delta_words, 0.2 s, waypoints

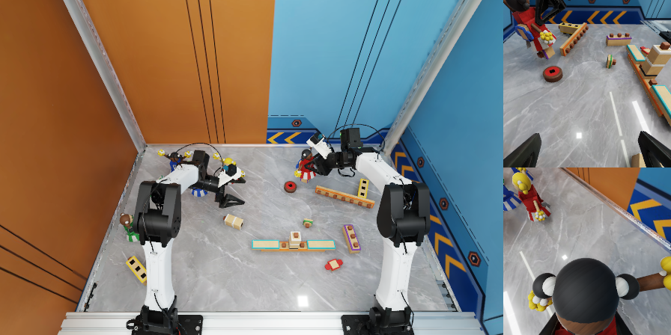R 228 756 656, -65 63 43, 60 8 79, 40. L -35 778 539, 92 38 -3, -3 -2 -100, 92. Camera 883, 0 77 64, 100 0 0

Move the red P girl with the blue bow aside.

R right 31 up 41 away 22 tipaway 7 cw 6 close 40 L right 0 open 1
